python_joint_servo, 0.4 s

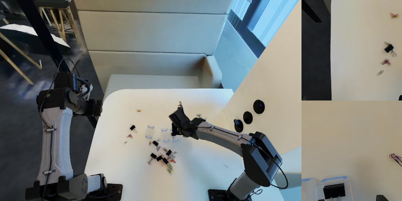R joints 44 100 66 -31 21 34, 331 -79 90, 53 2 -85, 8 -100 3, 50. L joints 13 77 98 -84 6 10, 276 357 316, 47 0 -88, 2 -100 1, 92. Camera -87 72 846, 63 2 -78, 5 -100 1
right.servo_j([0.763, 1.742, 1.149, -0.539, 0.362, 0.588])
right.gripper.move(0.050)
left.servo_j([0.233, 1.349, 1.719, -1.462, 0.110, 0.180])
left.gripper.move(0.092)

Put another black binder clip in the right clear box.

right.servo_j([0.661, 1.783, 1.271, -0.665, 0.484, 0.836])
right.gripper.move(0.054)
